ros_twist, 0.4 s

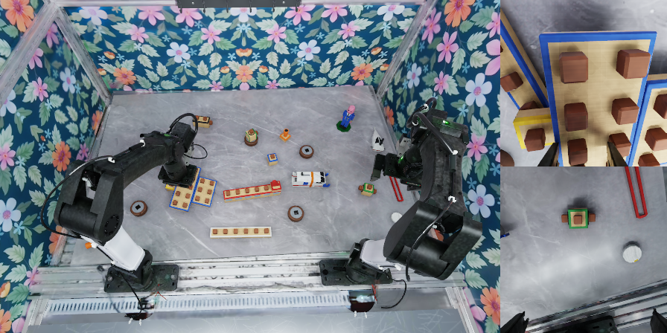R 208 -402 182, 6 -2 -100, -34 -94 0, 96. L 280 213 64, 8 4 -100, -23 -97 -5, 35. Camera -148 10 877, 51 -2 -86, -3 -100 1

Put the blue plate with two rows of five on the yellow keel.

right_twist: {linear: {x: 0.000, y: 0.000, z: 0.000}, angular: {x: 0.00, y: 0.00, z: 0.00}}
right_gripper: {position: 0.096}
left_twist: {linear: {x: 0.003, y: 0.006, z: -0.003}, angular: {x: 0.35, y: -0.06, z: 0.05}}
left_gripper: {position: 0.035}
